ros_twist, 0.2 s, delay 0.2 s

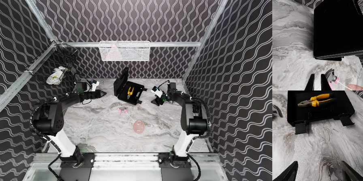R 429 -216 86, 37 61 -69, 85 -53 -1, 75. L 456 202 121, 50 -70 -51, -30 -70 65, 13. Camera -56 -62 799, 63 0 -78, 0 -100 0

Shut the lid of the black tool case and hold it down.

right_twist: {linear: {x: 0.001, y: -0.002, z: -0.001}, angular: {x: -0.01, y: 0.00, z: -0.01}}
right_gripper: {position: 0.075}
left_twist: {linear: {x: 0.123, y: -0.060, z: -0.014}, angular: {x: -0.63, y: 0.17, z: -0.13}}
left_gripper: {position: 0.012}
